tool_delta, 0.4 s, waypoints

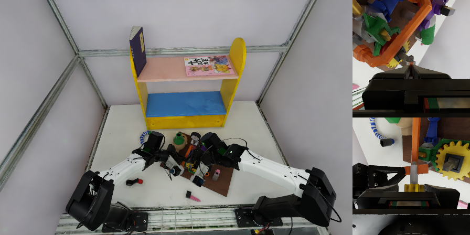R 56 723 328, -65 74 14, 69 66 -30, 48. L 22 738 360, 87 49 10, 40 -79 47, 4. Camera 877, -1 76 65, 100 2 0

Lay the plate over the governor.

R501510448499500507514 L499501500500500500496
